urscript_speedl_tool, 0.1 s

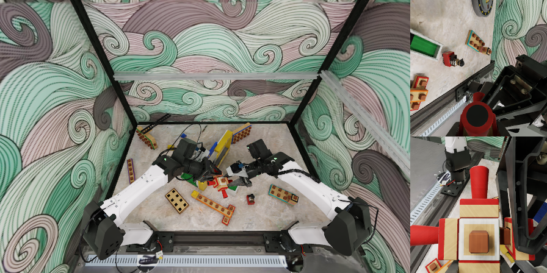R 84 647 302, -86 46 -21, -28 -10 96, 30. L 43 633 327, 85 53 1, 53 -85 6, 31. Camera 876, -1 76 65, 100 1 0

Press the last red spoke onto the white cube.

speedl(in_tool([-0.003, 0.029, -0.012, -0.12, -0.04, -0.08]), a=5) # right
rq_move(255) # right
speedl(in_tool([-0.048, -0.004, 0.009, 0.00, -0.18, -0.07]), a=5) # left
rq_move(255) # left
